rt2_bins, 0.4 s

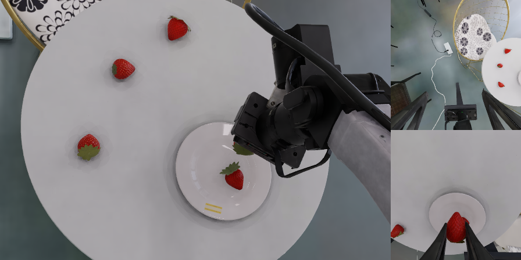R 261 -193 75, 13 5 -99, -13 -99 -7, 28. L 269 345 320, 49 -2 -87, -3 -100 0, 92. Camera -14 -7 700, 38 -15 -91, 27 -93 26

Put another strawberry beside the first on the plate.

0 128 128 128 129 129 129 178 128 128 128 128 128 128 0
